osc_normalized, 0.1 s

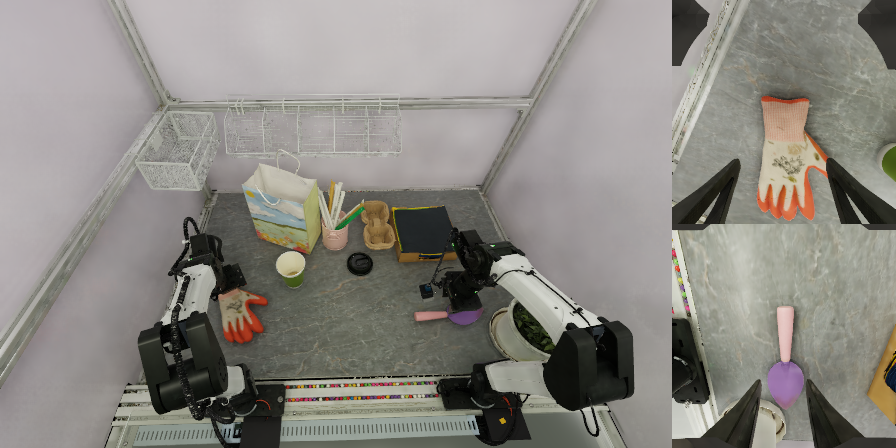R 207 -249 104, -1 14 -99, 100 5 -1, 48. L 280 401 85, 28 15 -95, 48 -88 0, 92. Camera -119 76 875, 63 -2 -78, -3 -100 0

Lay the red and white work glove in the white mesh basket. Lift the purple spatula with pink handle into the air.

[0.011, -0.005, -0.081, 0.002, -0.008, 0.004, -0.05, 0.044, 0.019, -0.084, 0.000, 0.000, 0.000, -1.00]
